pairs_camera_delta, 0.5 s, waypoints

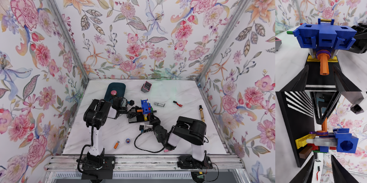R 103 193 889, -27 -62 74, 2 -77 -64, 40. L 0 153 936, 95 7 29, 15 74 -65, 61. Camera 882, 1 -63 -77

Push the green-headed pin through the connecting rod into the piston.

R: grip=+1 | L: position x=-6 y=+0 z=-13 rotation rx=+0.3 ry=+1.0 rz=+0.2 grip=+1
